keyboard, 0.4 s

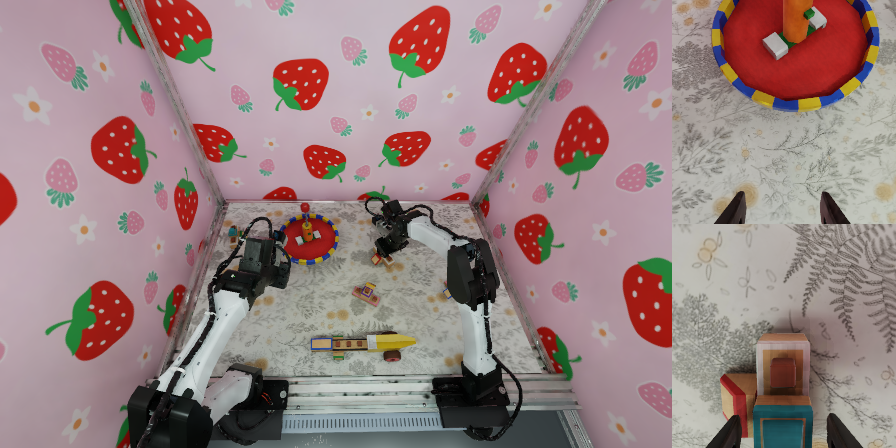R 198 854 571, -13 97 23, 86 0 51, 50. L -153 711 409, 16 77 61, 97 0 -25, 44. Camera 904, 1 78 63, 100 -2 0

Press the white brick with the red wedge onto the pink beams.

R> f1 s1
